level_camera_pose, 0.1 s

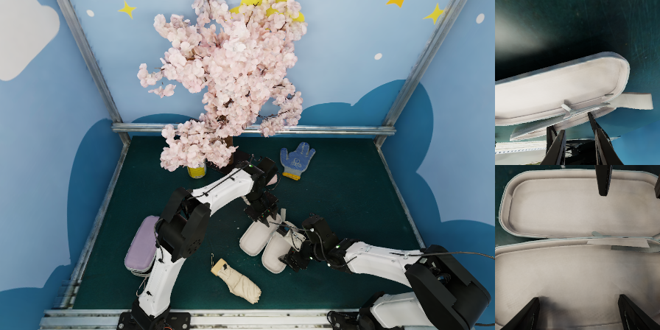R 159 871 346, -52 79 32, 53 0 85, 79. L 99 820 423, 40 90 -17, 74 -20 65, 28. Camera 891, 2 78 63, 100 -3 0
R540718336448579532553500585079 L525705356540590483574480565028

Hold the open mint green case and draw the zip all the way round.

R544723332454585526554503584080 L526709353538589474565495576028
